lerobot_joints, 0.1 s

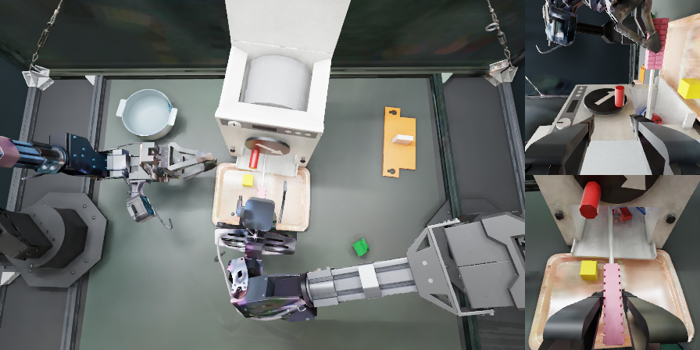R joints 11 38 -12 -50 88 122, 70 14 74, 75 -8 -66, -10 -99 0, 18. L joints 47 11 65 45 -80 83, 148 115 141, 4 -100 0, 1 0 -100, 39. Camera -5 0 703, 22 2 -98, 1 -100 -1
{"right_j1.pos": 10.9, "right_j2.pos": 38.2, "right_j3.pos": -12.2, "right_j4.pos": -50.4, "right_j5.pos": 87.8, "right_j6.pos": 121.8, "right_grip.pos": 32, "left_j1.pos": 46.7, "left_j2.pos": 11.2, "left_j3.pos": 65.3, "left_j4.pos": 44.8, "left_j5.pos": -80.4, "left_j6.pos": 82.9, "left_grip.pos": 71}

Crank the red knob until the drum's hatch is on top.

{"right_j1.pos": 8.9, "right_j2.pos": 36.7, "right_j3.pos": -9.8, "right_j4.pos": -49.4, "right_j5.pos": 86.9, "right_j6.pos": 122.8, "right_grip.pos": 0, "left_j1.pos": 46.7, "left_j2.pos": 11.2, "left_j3.pos": 65.3, "left_j4.pos": 44.8, "left_j5.pos": -80.4, "left_j6.pos": 82.9, "left_grip.pos": 72}
